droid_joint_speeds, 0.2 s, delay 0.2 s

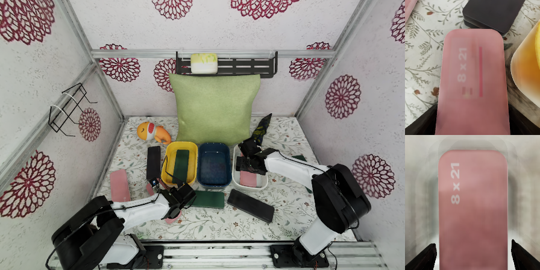R joints 27 101 63 -33 14 35, 358 -174 49, 40 -9 -91, -18 -98 2, 86. L joints -45 82 32 -33 -37 -82, 213 234 15, 46 38 -80, 61 -79 -2, 77. Camera -57 58 793, 64 0 -77, -1 -100 0

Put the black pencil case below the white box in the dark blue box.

[-0.02, -1.12, -1.00, 0.26, -0.59, -1.36, 0.00, 0.00, -0.24, 0.13, -0.46, 0.02, 0.00, 0.25]
